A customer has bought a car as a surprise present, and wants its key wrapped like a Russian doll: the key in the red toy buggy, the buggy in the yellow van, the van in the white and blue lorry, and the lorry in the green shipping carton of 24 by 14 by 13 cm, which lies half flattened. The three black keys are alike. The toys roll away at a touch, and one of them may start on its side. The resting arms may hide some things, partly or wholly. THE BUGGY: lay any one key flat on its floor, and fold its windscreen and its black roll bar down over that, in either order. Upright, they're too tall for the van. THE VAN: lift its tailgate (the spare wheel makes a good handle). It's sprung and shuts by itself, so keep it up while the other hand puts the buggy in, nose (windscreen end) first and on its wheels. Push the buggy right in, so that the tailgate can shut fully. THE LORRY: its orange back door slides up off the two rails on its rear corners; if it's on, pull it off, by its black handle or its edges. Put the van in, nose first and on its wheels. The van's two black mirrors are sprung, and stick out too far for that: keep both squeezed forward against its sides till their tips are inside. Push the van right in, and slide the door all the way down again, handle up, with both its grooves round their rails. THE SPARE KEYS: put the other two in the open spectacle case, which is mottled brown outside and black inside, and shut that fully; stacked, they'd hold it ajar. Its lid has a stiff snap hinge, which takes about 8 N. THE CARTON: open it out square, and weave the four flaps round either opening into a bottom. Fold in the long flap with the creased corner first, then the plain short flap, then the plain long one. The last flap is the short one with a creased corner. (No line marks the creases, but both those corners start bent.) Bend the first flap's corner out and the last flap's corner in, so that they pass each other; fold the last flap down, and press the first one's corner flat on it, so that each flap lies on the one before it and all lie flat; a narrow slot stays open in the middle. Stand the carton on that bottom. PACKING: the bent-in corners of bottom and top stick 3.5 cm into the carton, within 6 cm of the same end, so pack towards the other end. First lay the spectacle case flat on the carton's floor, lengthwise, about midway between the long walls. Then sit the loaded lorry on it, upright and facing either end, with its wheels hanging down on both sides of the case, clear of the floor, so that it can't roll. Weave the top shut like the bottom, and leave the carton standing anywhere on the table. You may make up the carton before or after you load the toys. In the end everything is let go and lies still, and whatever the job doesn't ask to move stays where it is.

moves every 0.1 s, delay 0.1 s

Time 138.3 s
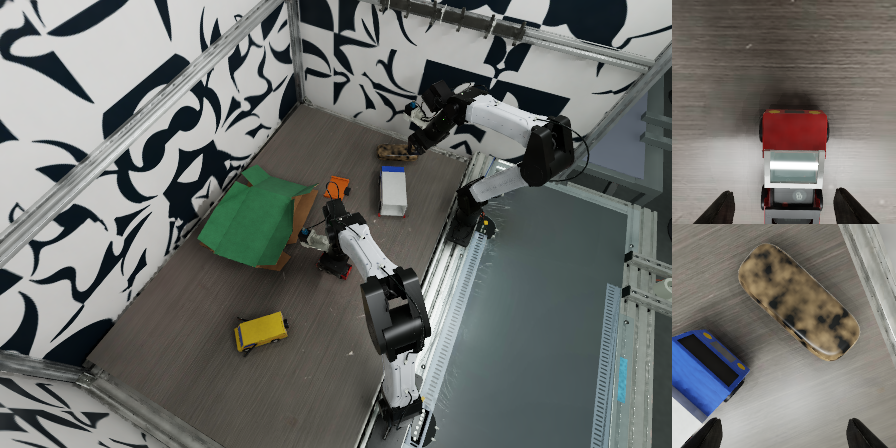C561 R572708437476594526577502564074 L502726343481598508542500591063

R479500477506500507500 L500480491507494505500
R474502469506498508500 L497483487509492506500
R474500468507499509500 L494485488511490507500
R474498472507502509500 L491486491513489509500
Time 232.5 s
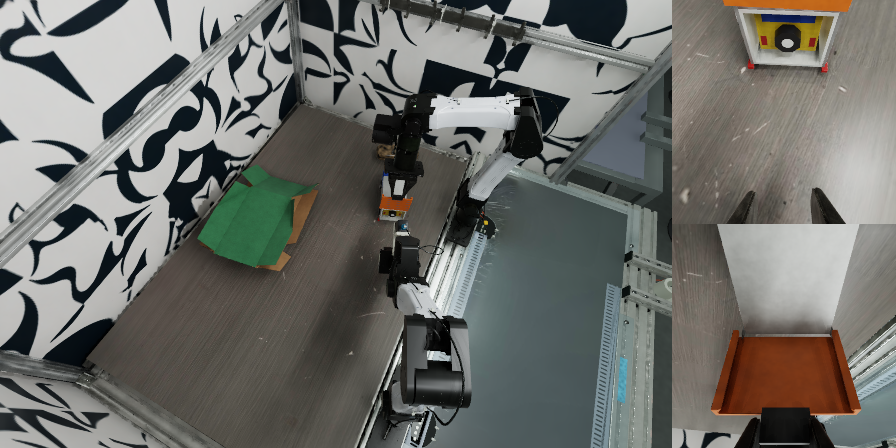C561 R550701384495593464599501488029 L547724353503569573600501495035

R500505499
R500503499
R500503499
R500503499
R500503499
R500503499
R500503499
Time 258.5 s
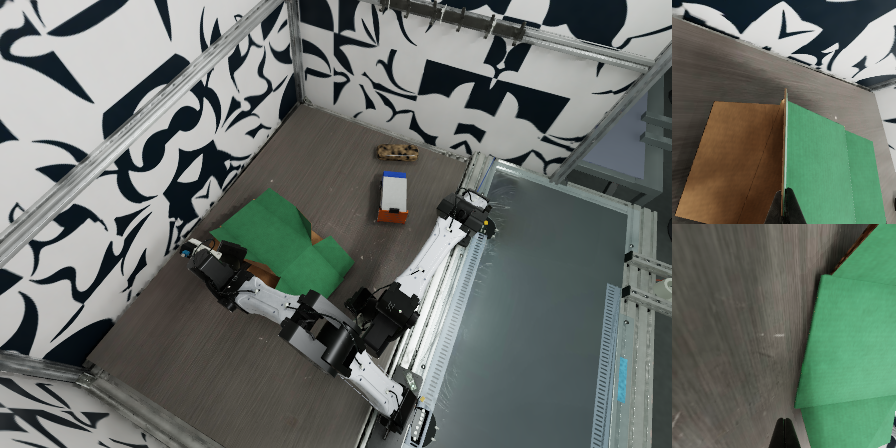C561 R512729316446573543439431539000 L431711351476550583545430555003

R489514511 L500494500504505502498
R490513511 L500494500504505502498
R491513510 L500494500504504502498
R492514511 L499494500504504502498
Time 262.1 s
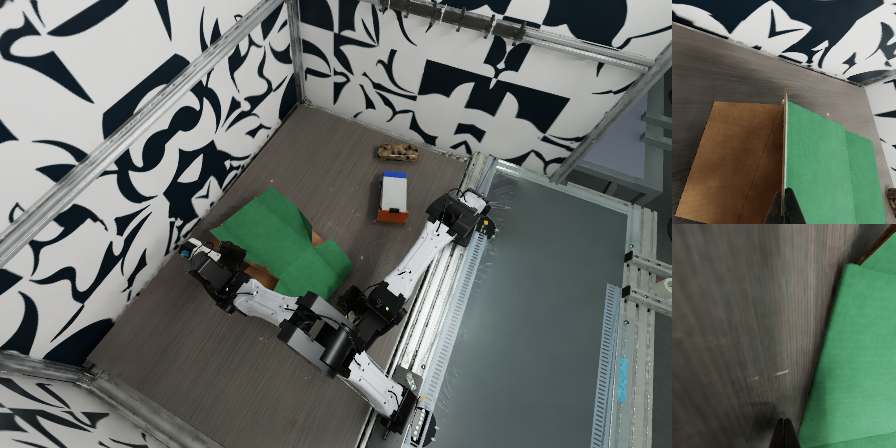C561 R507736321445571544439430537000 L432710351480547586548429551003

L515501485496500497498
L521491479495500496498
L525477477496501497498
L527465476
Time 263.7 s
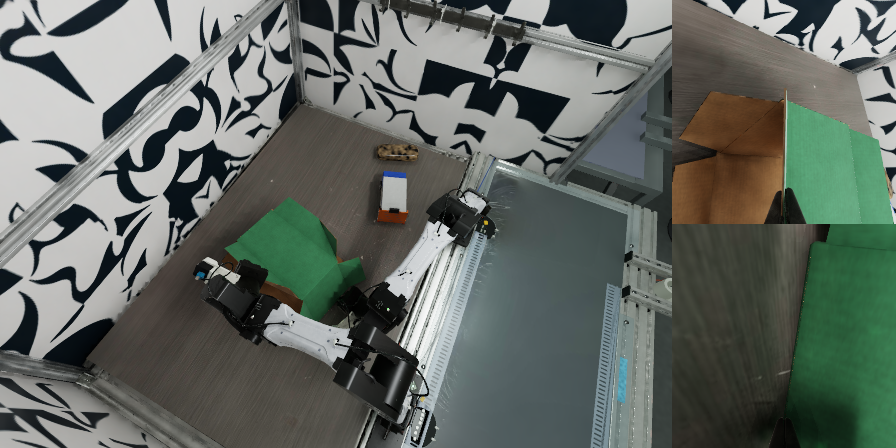C561 R507736320444571544440429537000 L450696331478550584547430554003

L531517488496503491498
L527518490495503491498
L526519490495503491498
L526519490495503491498
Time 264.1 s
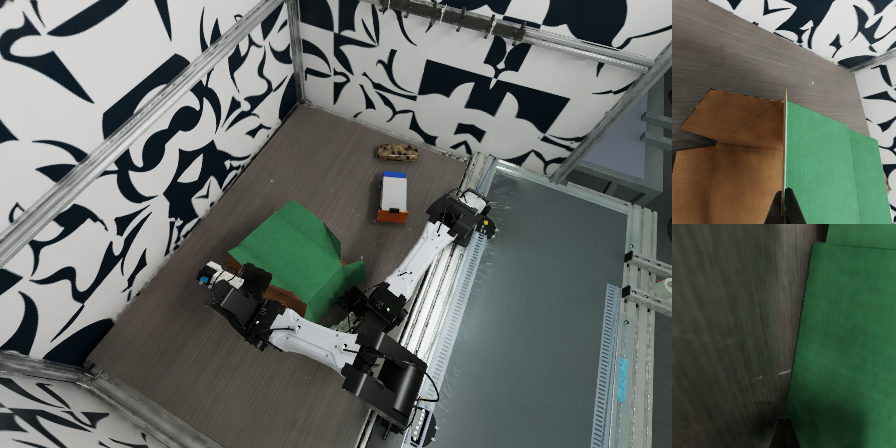C561 R507736320445571544439430537000 L452695329478550584546430554003

L528519488495503491498
L527519489495503492498
L525518492495503492498
L523518494495503492498
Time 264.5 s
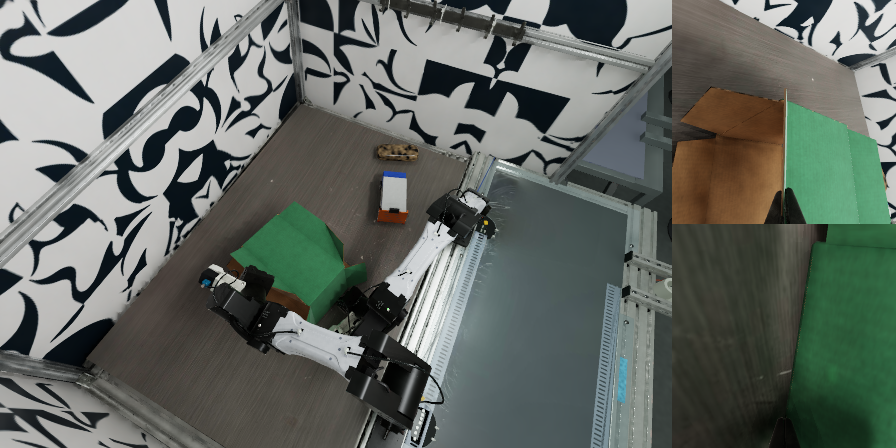C561 R507737320445571544439430537000 L454695327479550584545429554003

L522518494495503493498
L521518494495503493498
L521518494495503493498
L521518495495503493498
L521518495495503493498
L523518493495503493498
L526518490495503493498
L526518490495503493498
L526518490495503493498
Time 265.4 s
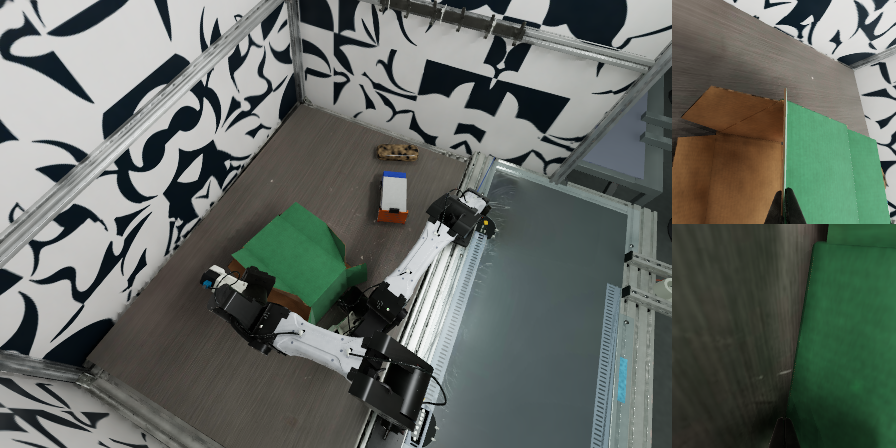C561 R507737320445571544439430537000 L455695326479550584545429554003

L525518490495503493498
L524519490495502493498
R501499498 L522519491495502493498
R501499498 L520518493495502493498
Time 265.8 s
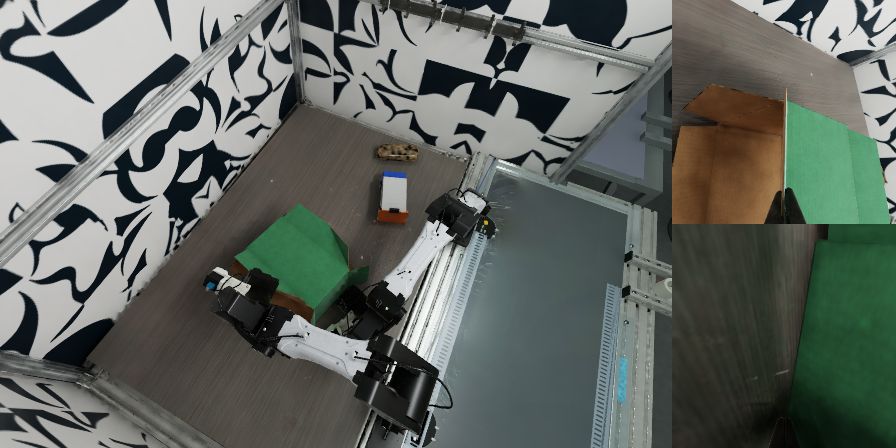C561 R507737321445571544439430538000 L457695325479550584546429554003

R501499498 L519518494495502493498
R501499498 L519518494495502493498
R501499498 L519518494495502493498
R501499498 L519518494495502493498
R501499498 L519518494495502493498
R500499498 L517518495495502493498
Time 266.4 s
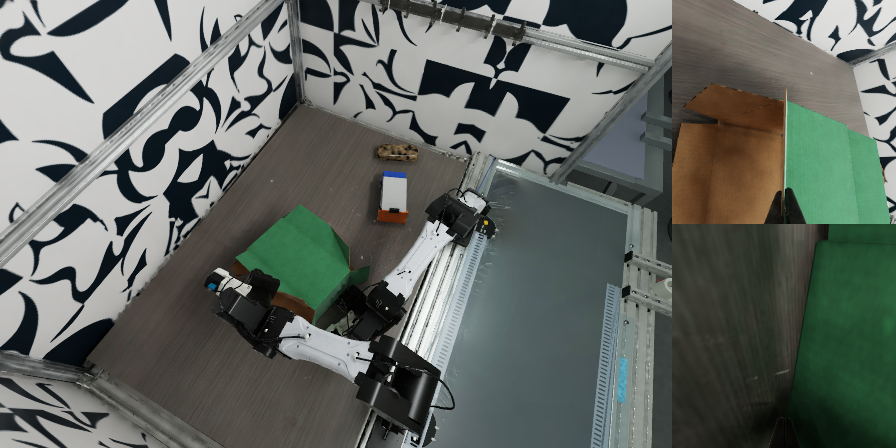C561 R507737321445571544439430538000 L457695325479550584546429553003

R500499498 L514517496496502494498
R500499498 L512516496496501494498
R500499498 L512517496496501494498
R500499498 L512517497496501494498
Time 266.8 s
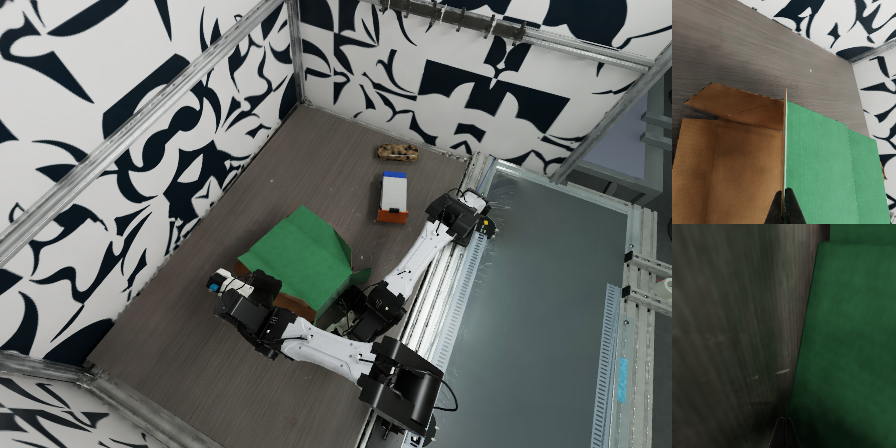C561 R507737321445571544439430537000 L458695324480550584546429553003

R500499498 L511516497496501494498
R500499498 L511516497496501494498
R500499498 L511516497496501494498
R500499498 L511516497496501494498
R500499498 L511516497496501494498
R500499498 L511516497496501494498
R500499498 L511516497496501494498
R500499498 L510516497496501494498
R500499498 L510516497496501494498
L510516497496501494498
L510516497496501494498
L510516497496501494498
R508488491 L504507499498501498498
R517477483500499500500 L497498502500501501498
R523469479499500501500 L497498502
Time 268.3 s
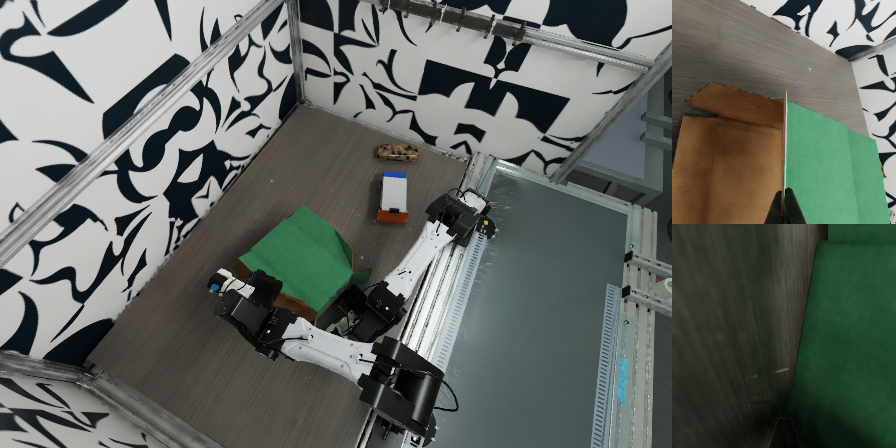C561 R508736321445570545440429537000 L459695324481550584546429553003

R528467476496500500500 L496499501
R526473484491504502500 L496499501
R521476493487508505500 L496499501
R516477498481511508500 L495499501
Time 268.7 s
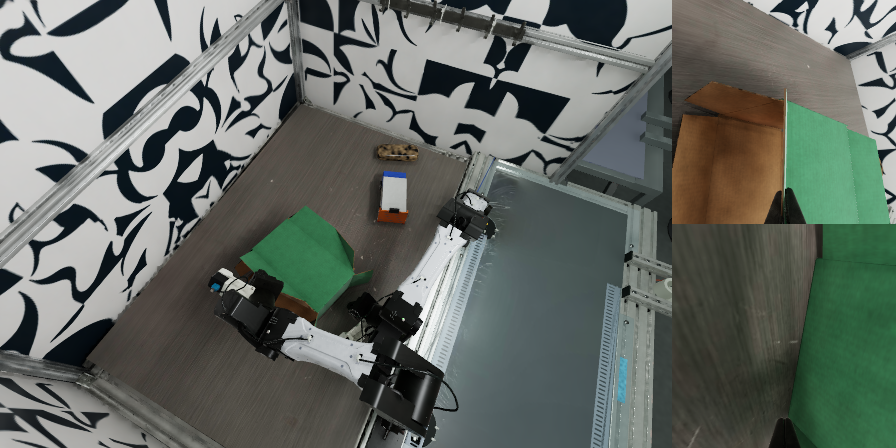C561 R514731315443569544442428538000 L460695324482550585547429552003

R514479500478512510500 L495499501
R512481496474513511500 L495499501
R511484491472512511500 L495499501
R511486489471512511500 L495499501
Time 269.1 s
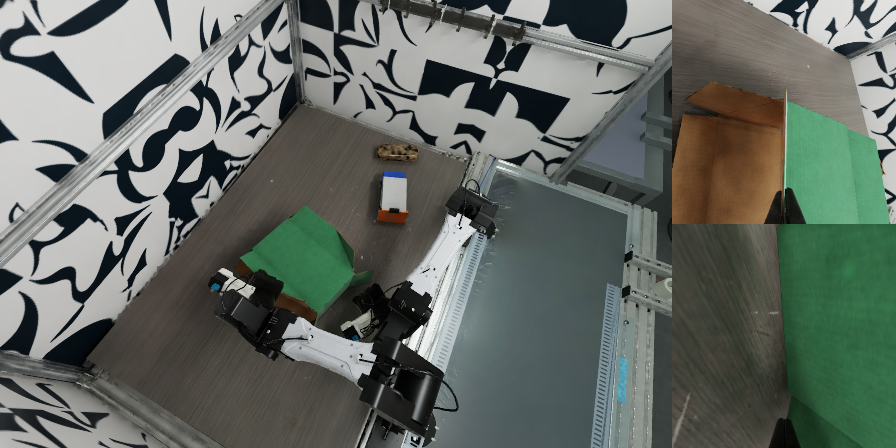C561 R518727318441569542455429554000 L460695324482550585547429552003

R512487488471512511500 L495499501
R512487487470512510500 L495499501
R512487487469512510500 L496499500
R511487487469512509500 L496499500
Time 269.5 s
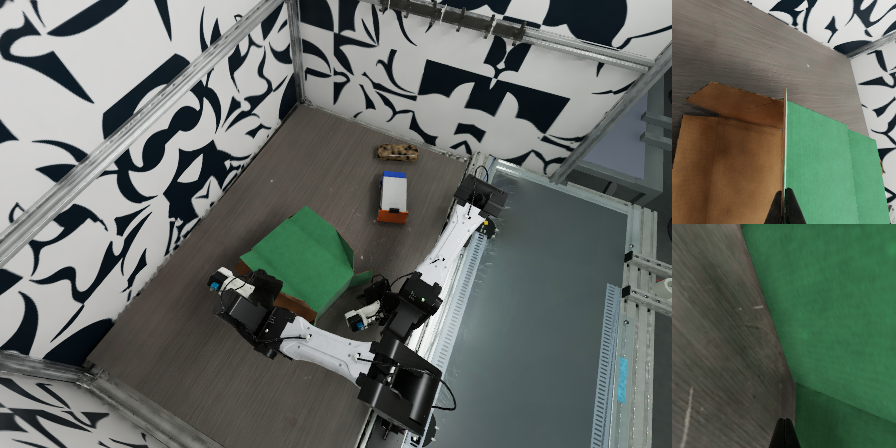C561 R521726319437569536472437572000 L459695325483550585547429552003

R511487488468512509500 L497499500
R511487487468511509500 L497499500
R512487487468511508500 L497499499
R511487485468511508500 L497499499
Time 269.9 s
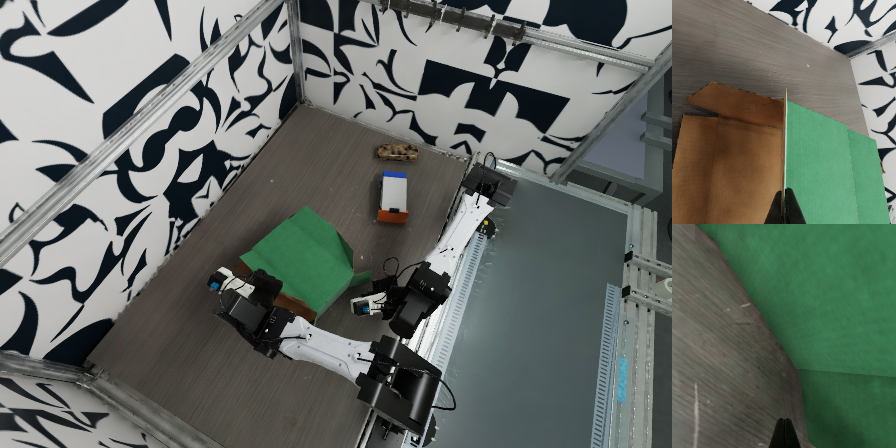C561 R524725320434569529488452587000 L459695325483550585547429552003

R511487485467510507500 L497499499
R511488486468510507500 L497499500
R511487487468510506500 L497499500
R510487486467510506500 L497499500
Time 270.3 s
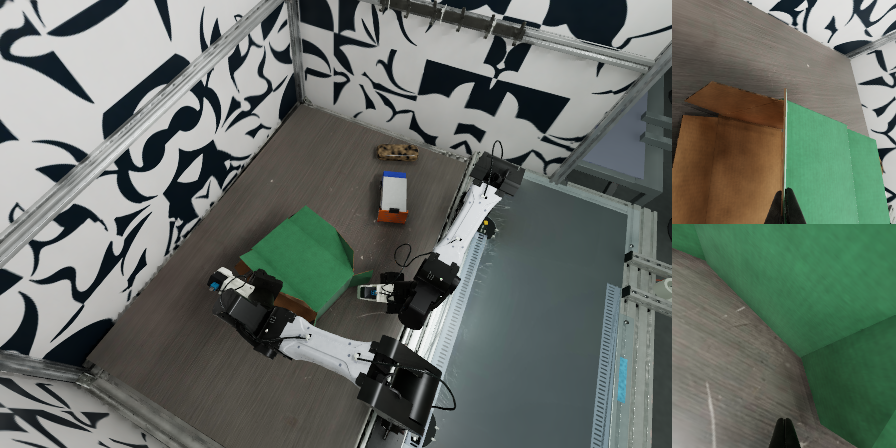C561 R527724321431569522503473596000 L459695325483550585547429552003

R511487486467510506500 L497499500
R511487486467509505500 L497499499
R511487485467509505500 L497499500
R511486485466508505500 L497499500
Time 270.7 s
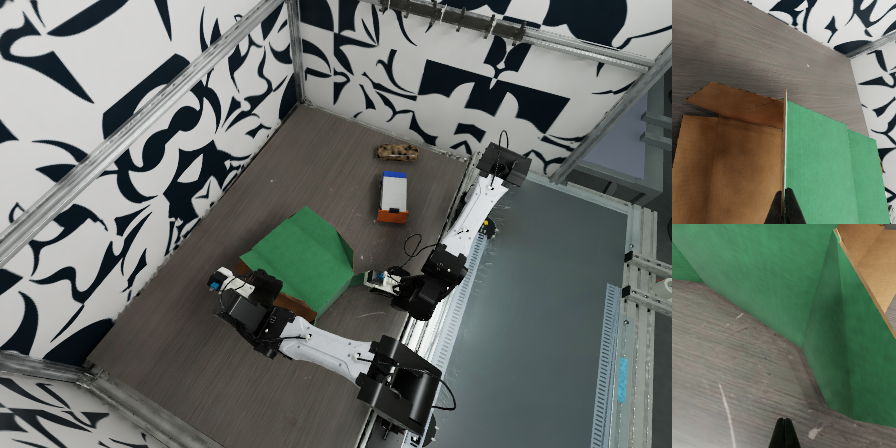C561 R530723322428568514516497599000 L459695325483550585547429552003

R511487486466508504500 L497499500
R511486485466508504500 L498499500
R511486485466508503500 L498499500
R511486485467507503500 L498498500
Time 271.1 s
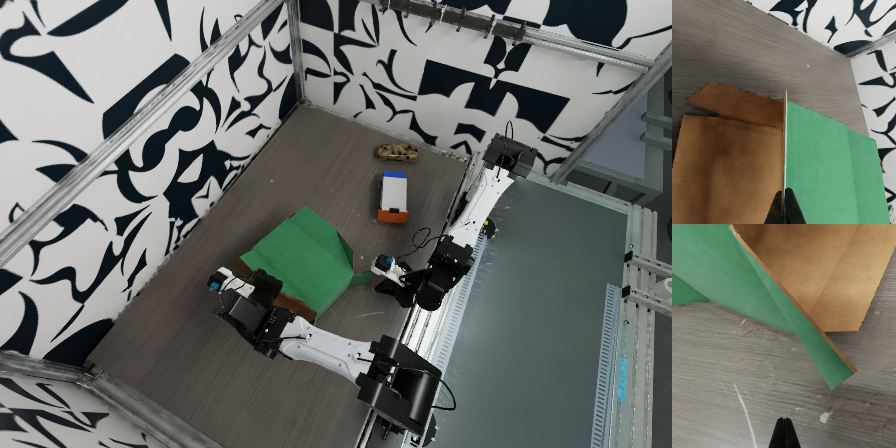C561 R533722322425566506527522594000 L459695325483550585547429552003

R511487486467507503500 L498499500
R511487486467507502500 L498499500
R511486485466506502500 L498499500
R511486485466506501500 L498499500
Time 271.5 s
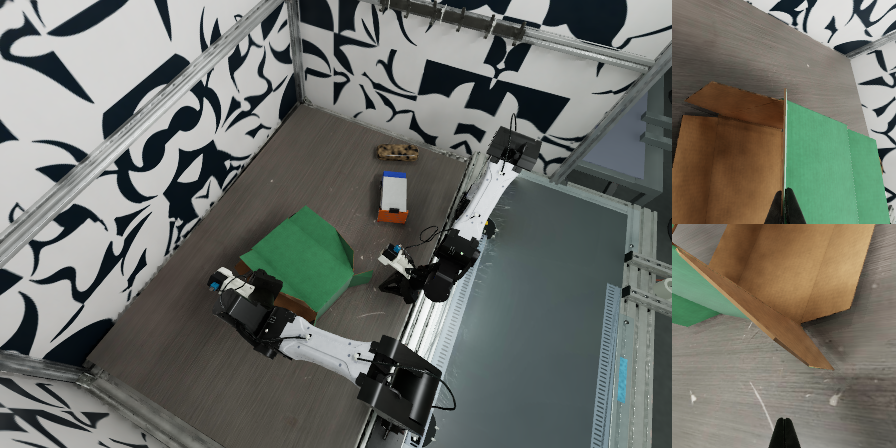C561 R535721323422563500535543584000 L459695325483550585547429552003

R512486485466505501500 L498499500
R511486485466505501500 L498499500
R511486486467504501500 L498499500
R503488486471503500500 L498499500
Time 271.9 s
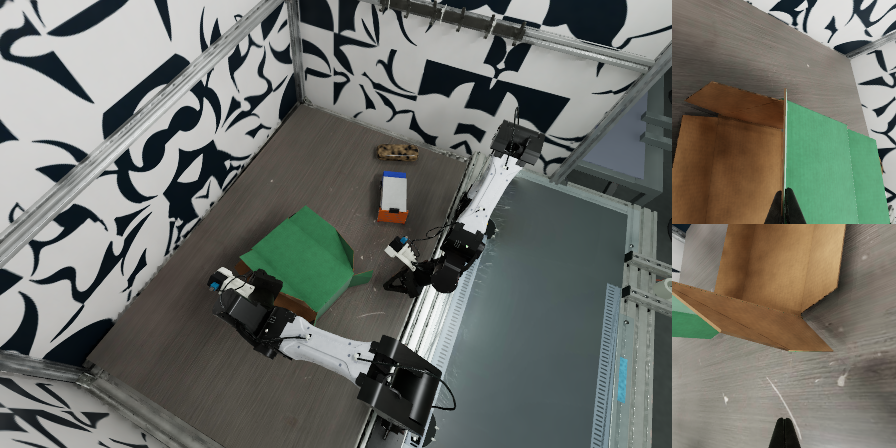C561 R538720324420559491542565563000 L459695325483550585547429552003

R496489486475502500500 L498499500
R488492486481500500500 L498499500
R485495488486498500500 L498499500
R485499489490496499500
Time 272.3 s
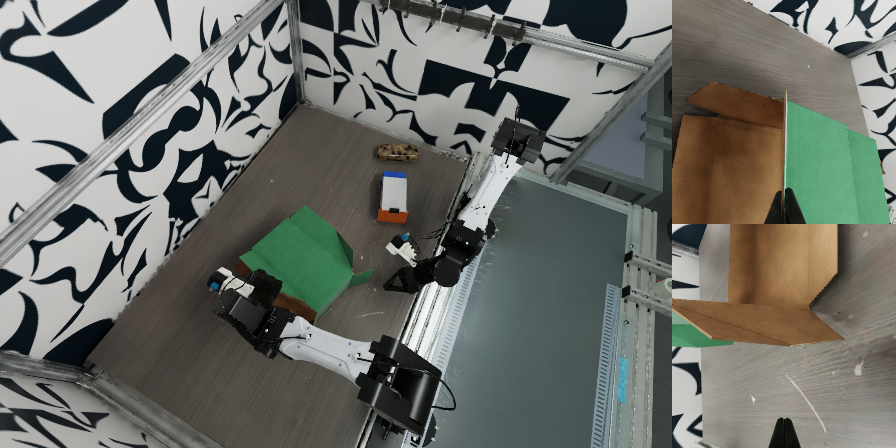C561 R537718323418556486544577547000 L459695325482550585547429552003

R488501488493495499500
R490499487495493499500
R491497486496493499500
R492496486496493500500
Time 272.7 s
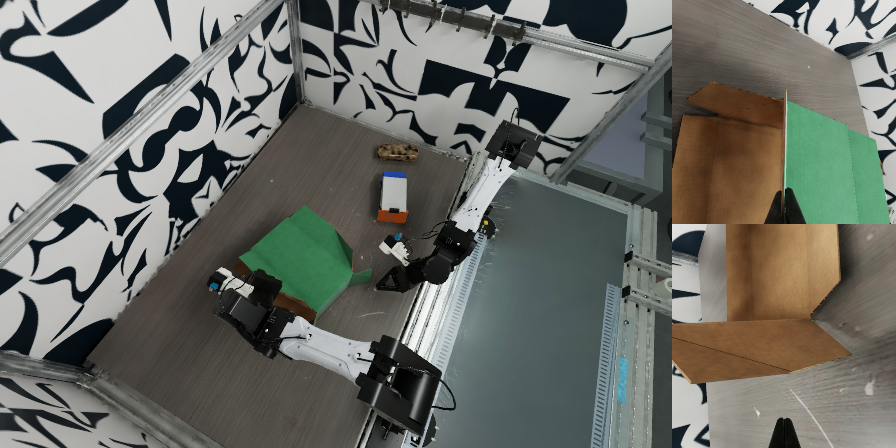C561 R533720324418556486546578543000 L459695325482550585547429552003

R491494485496493500500
R490493484495493501500
R490492484495493501500
R493491484495493501500
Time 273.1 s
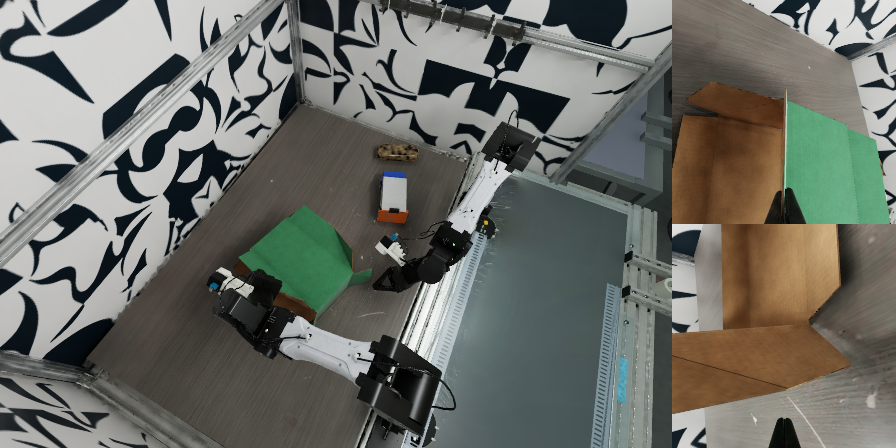C561 R531722324419556486546577543000 L459695325482550585547429552003

R495490484496493501500
R497490484496493501500
R497490484496493501500
R497491485496494501500
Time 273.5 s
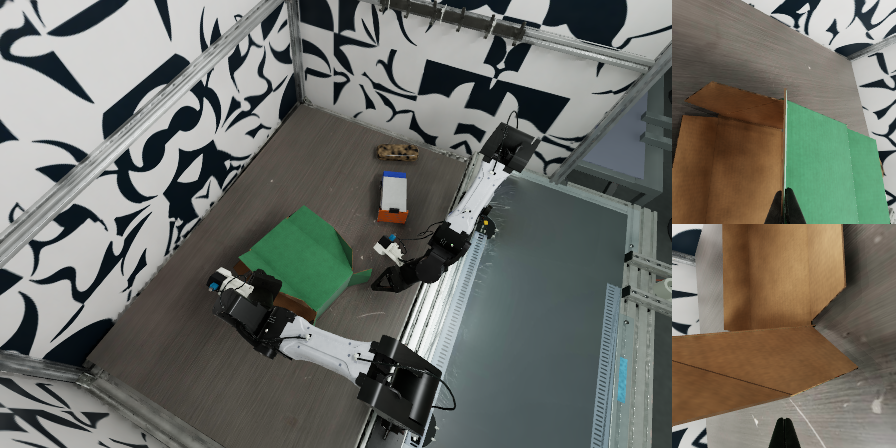C561 R530722324419556485546578543000 L459695325482550585547429552003

R497491485496494500500
R497491485496494500500
R497491486496494500500
R498492487496494500500
R499493487497494500500
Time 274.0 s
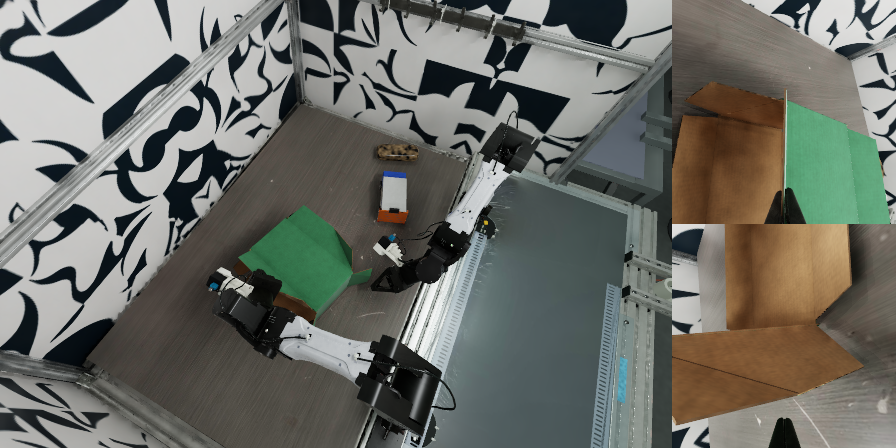C561 R529721323418556485545578543000 L459695325482550584547429552003

R499493487497494500500
R499493487497494500500
R499493487497494500500
R499493487497494500500
R499493488497494500500
R499494491497496501500
R499495495498497501500
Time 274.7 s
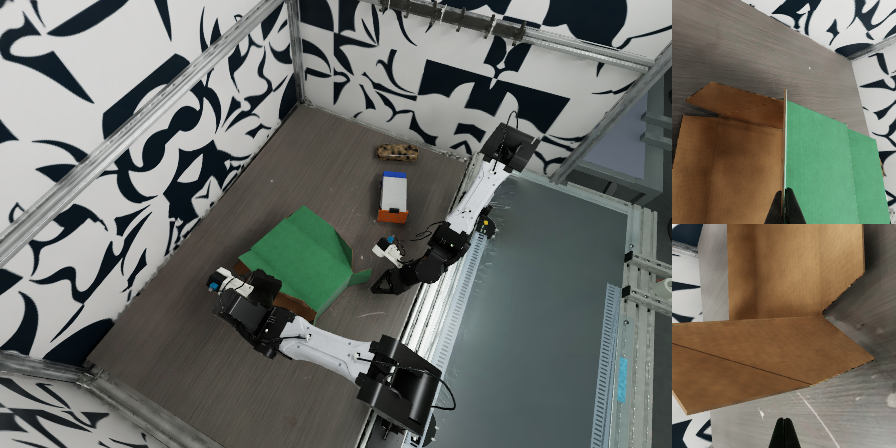C561 R529721321420556481544578544000 L459695325482550584547429553003

R499496497
R499496498
R499496499
R499496499
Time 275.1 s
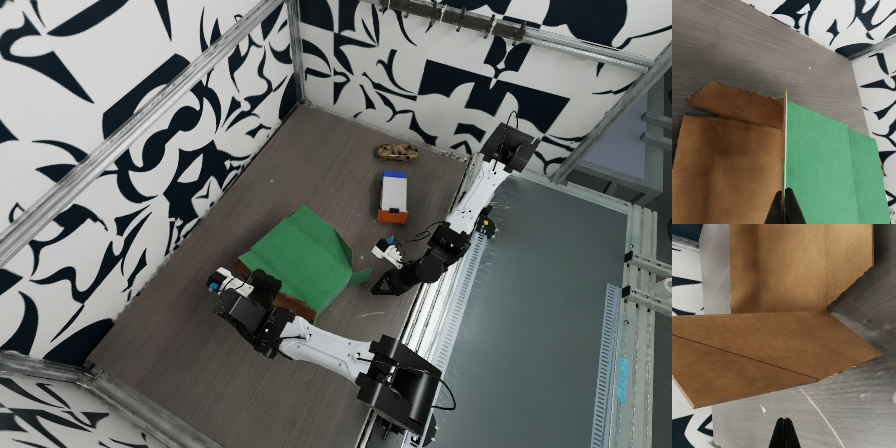C561 R530720320420556479543578544000 L458695325482550584547429553003

R499496499
R499496499
R499496499
R499496499
R499497500
R499497500
R499497500
R500498500
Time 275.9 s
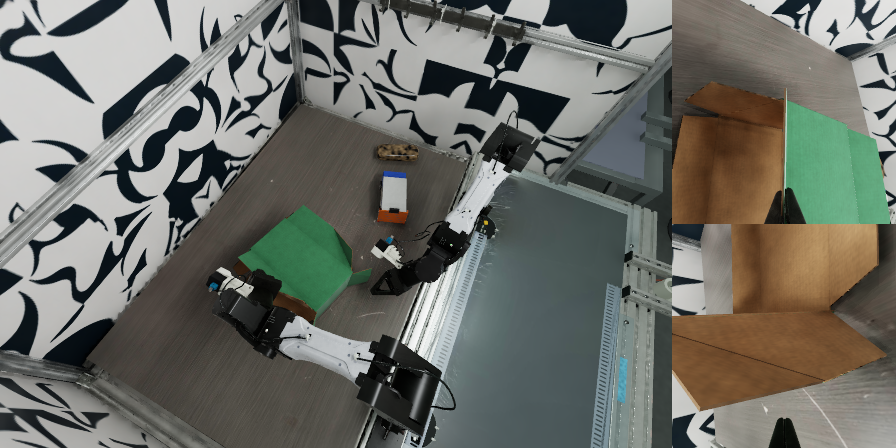C561 R529720320420556479543579544000 L458695325482550584547429553003

R500498500
R498500502
R496503504
R494506506
R495509507
R496511514
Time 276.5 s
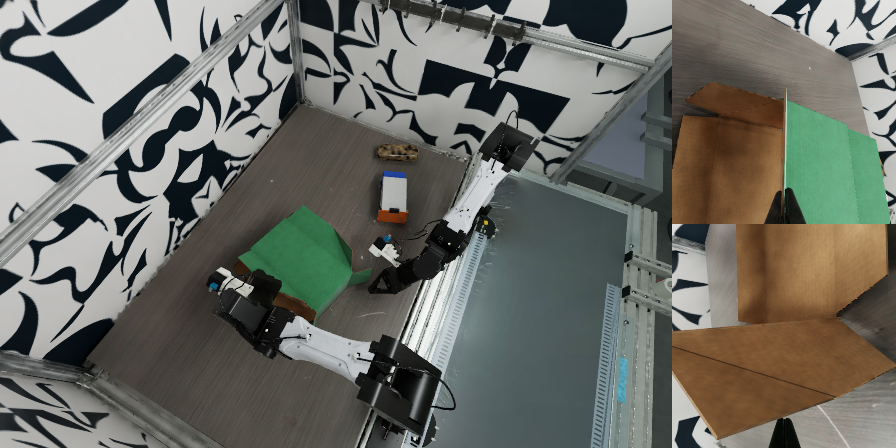C561 R527719321419554478542580542000 L458695325482550584547429553003

R497512522
R498510527502499498500
R498503527
R497496523
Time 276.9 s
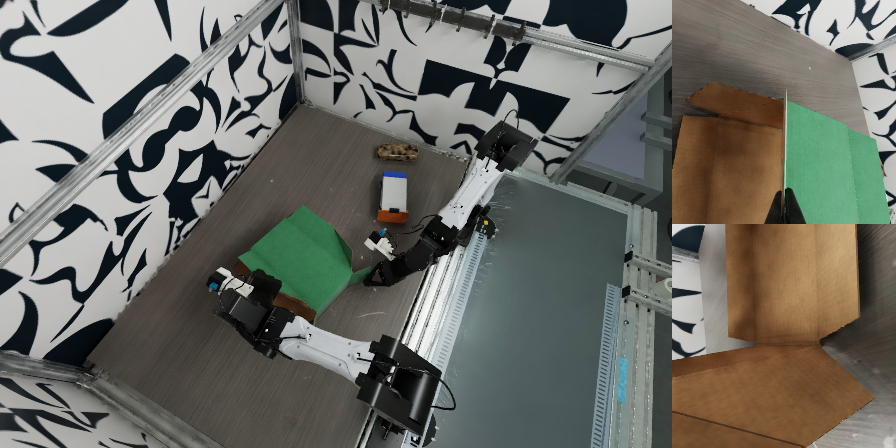C561 R525722328419556480544579543000 L458695325482550584547429553003

R495494522
R493497519
R493499517
R496500511
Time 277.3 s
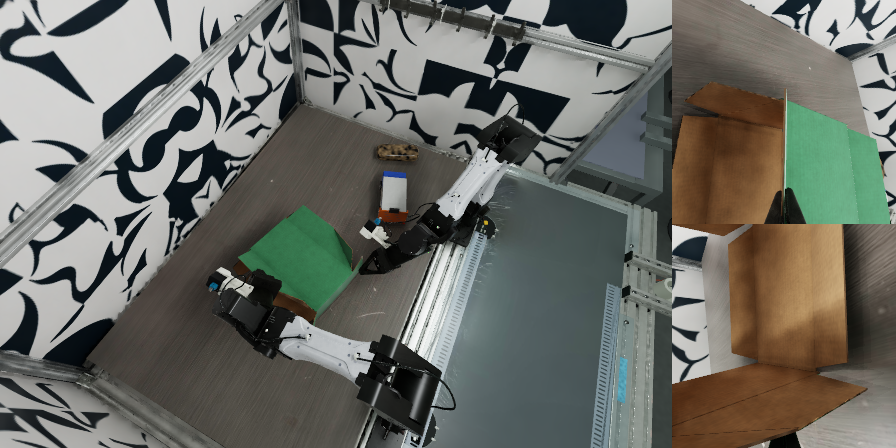C561 R521720335419555479544580542000 L458695325482550584547429553003

R500501506
R510492501499495499500
R517483500497493498500
R518476502495490498500
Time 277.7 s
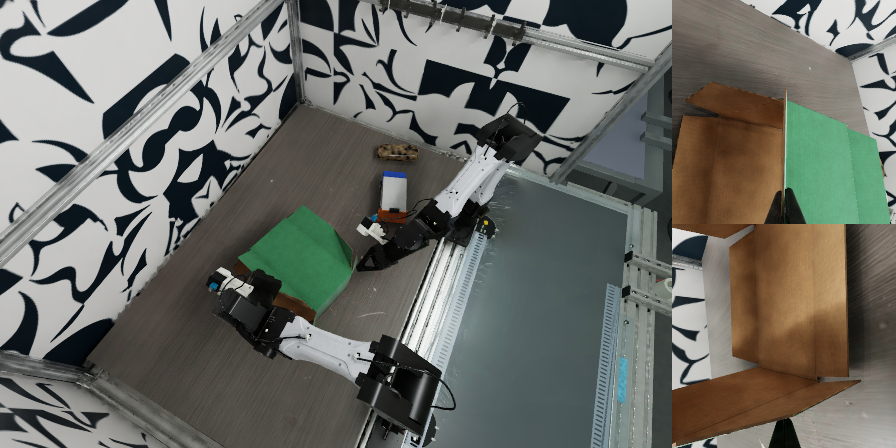C561 R521718336420555477542580542000 L458695325481550584547429553003

R516478505495489496500
R513489507497489494500
R512497505499489492500
R510499502499490493500
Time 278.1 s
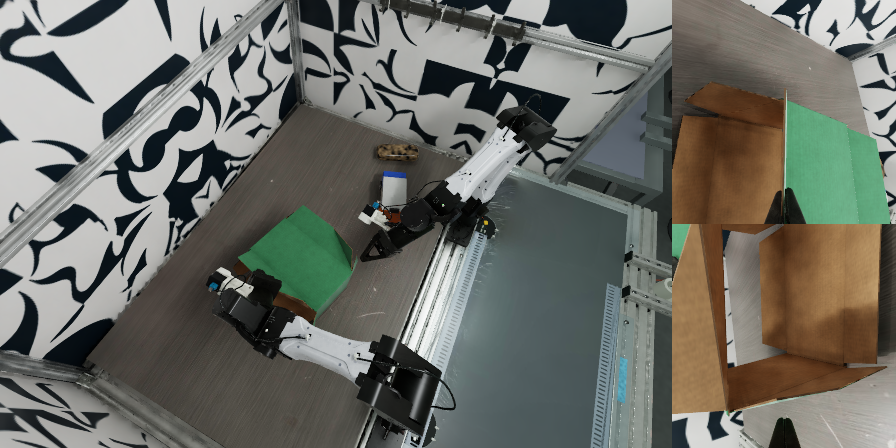C561 R522708339421552467538584539000 L458695325481550584547429553003

R508496499499491495500
R506495497499493497500
R504495496499495498500
R503497496499497499500
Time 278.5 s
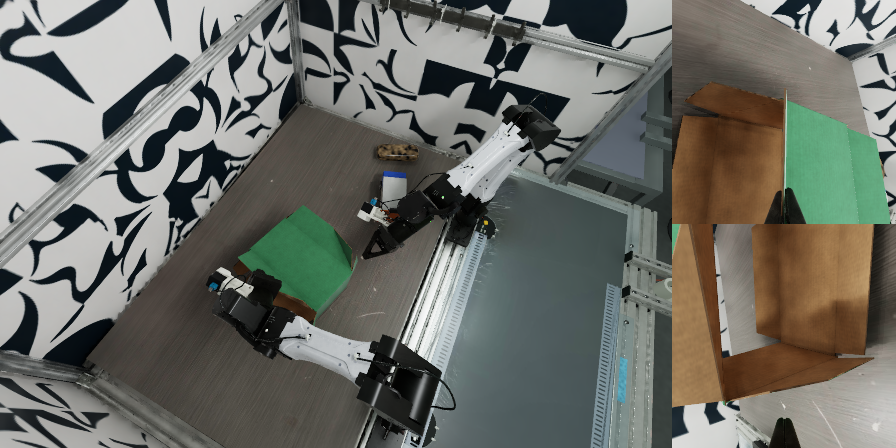C561 R524707340426555461540582541000 L458695325481550584547429553003

R502497497
R501497498
R501497498
R501497498
R501497498
R501497498
R501497498
R501497499
R501497499
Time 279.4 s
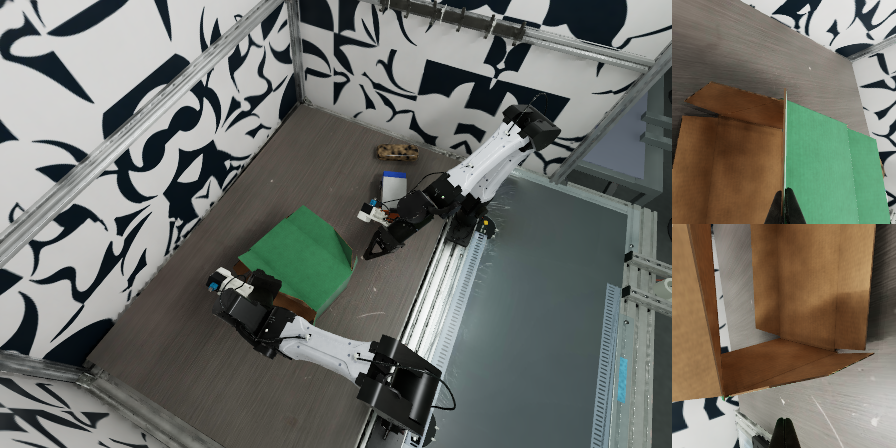C561 R525707339427556460540582541000 L458695325481550584547429553003

R500497499
R500498499
hold
R500498499
R500498499
R500498499
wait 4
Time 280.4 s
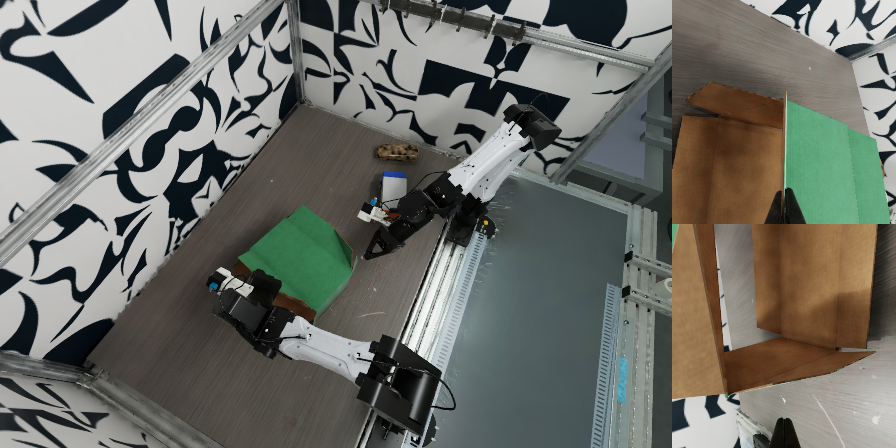C561 R525707339427555460540582541000 L458695325482550584547429553003

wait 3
R494501502
R488502503
R483503503
R481507503
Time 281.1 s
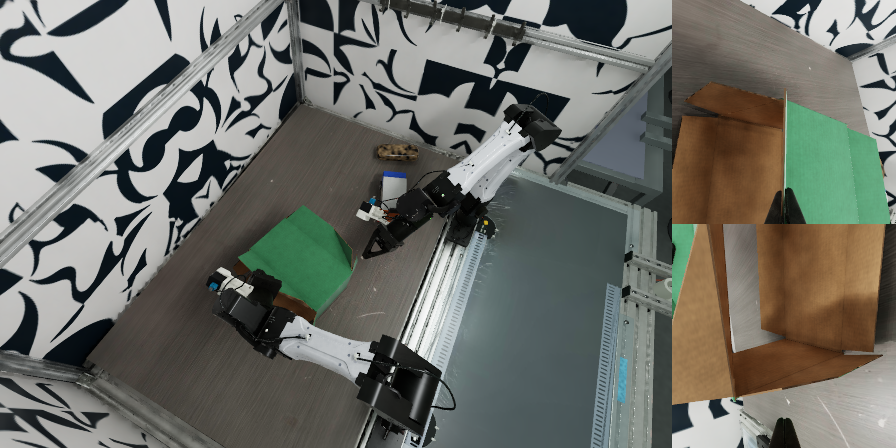C561 R523706339427555460539583540000 L458695325482550584547429553003

R482508501
R482507499
R483509495
R485511492501498501500
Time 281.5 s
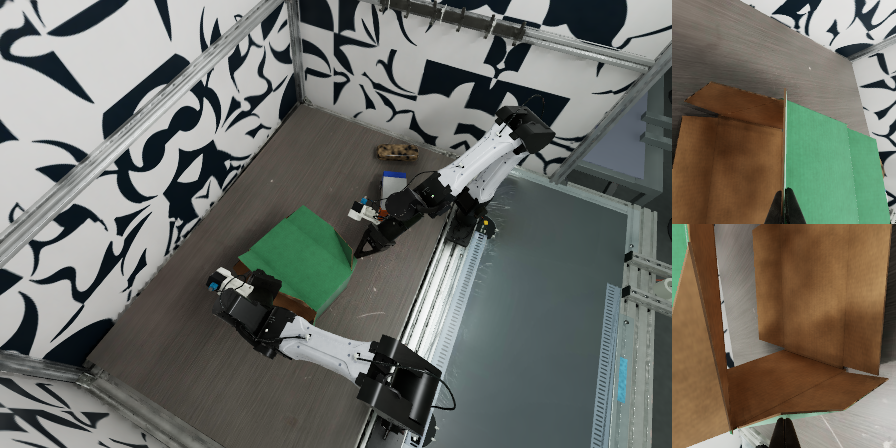C561 R518707340427556460541582541000 L458695325482550584547429553003

R487513489
R489514488
R492511491
R496507494
